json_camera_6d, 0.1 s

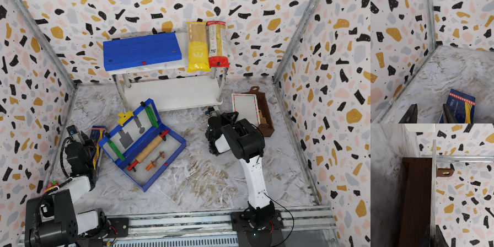R 248 -45 1070, 72 -57 40, 3 -55 -84, 5. L -448 49 920, -45 -62 64, 89 -34 30, 31. Camera 949, 0 -53 -85
{"right": {"position": [0.248, -0.045, 1.070], "rotation": [-0.696, -0.611, 0.377, 0.027, -0.547, -0.837], "gripper": 0.005}, "left": {"position": [-0.448, 0.049, 0.920], "rotation": [-0.034, -0.706, -0.708, 0.891, -0.342, 0.298], "gripper": 0.031}}

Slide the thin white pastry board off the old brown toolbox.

{"right": {"position": [0.240, -0.045, 1.065], "rotation": [-0.689, -0.607, 0.396, 0.003, -0.548, -0.837], "gripper": 0.000}, "left": {"position": [-0.448, 0.049, 0.920], "rotation": [-0.033, -0.704, -0.709, 0.891, -0.343, 0.298], "gripper": 0.024}}
